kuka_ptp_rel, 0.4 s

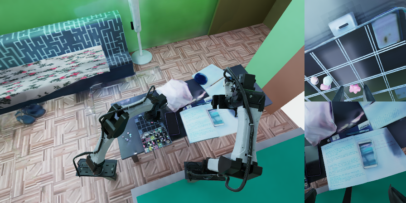R joints -12 78 99 -84 -6 -11, 277 -349 310, 47 1 -88, 2 -100 0, 92. L joints -45 131 103 -64 1 -42, 303 6 16, -2 1 -100, -5 -100 -1, 23. Camera -142 -20 993, 52 2 -85, 3 -100 -1

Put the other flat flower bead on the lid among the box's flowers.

L: PTP_REL {A1 0.09, A2 -0.18, A3 0.13, A4 -0.11, A5 0.35, A6 0.12}
L: GRIP(21.8)
